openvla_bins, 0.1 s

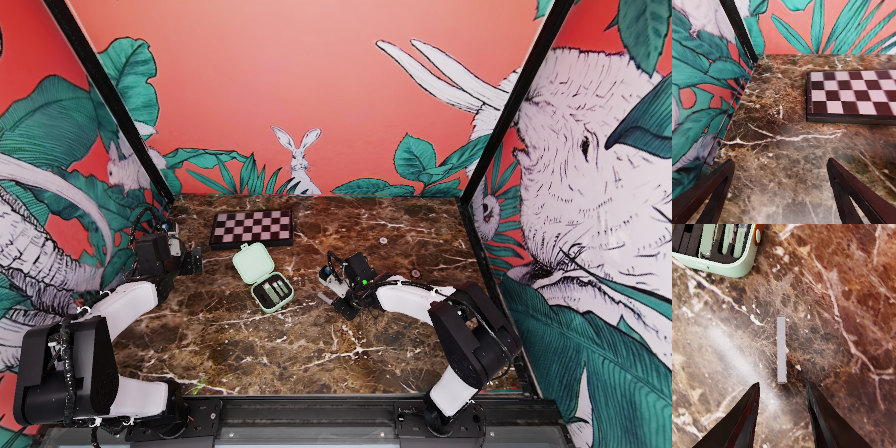R 14 227 887, -38 36 85, 59 -62 52, 47. L -446 88 881, -23 -20 95, 97 -5 22, 91. Camera 869, 2 -64 -77

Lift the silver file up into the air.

128 129 130 128 128 128 133 128 128 128 128 128 128 255
